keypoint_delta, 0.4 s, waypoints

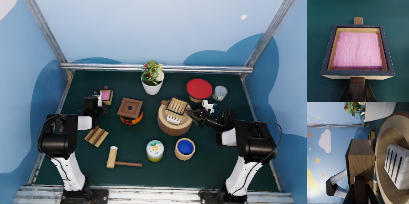R 187 760 451, -91 1 42, 1 100 0, 16. L -294 871 565, 0 62 78, 100 0 -1, 20. Camera 901, 1 83 56, 100 -1 0

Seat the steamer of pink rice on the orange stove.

R500500500500516500500484500 L499473504481492506520492506
